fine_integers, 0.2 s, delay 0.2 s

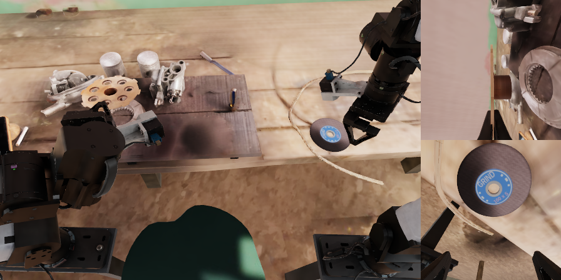R 258 -327 84, -13 -12 -98, 76 -65 -2, 94. L 222 218 177, 97 15 -20, -20 -2 -98, 4. Camera -85 6 559, 53 1 -85, 3 -100 0
25798,-32702,8356,27906,12979,-2546,9382,22166,21841,17663,-14269,12322,-9958,419

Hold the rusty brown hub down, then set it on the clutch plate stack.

25751,-33013,8684,27751,12948,-2602,9460,22149,21829,17639,-14262,12346,-9959,0
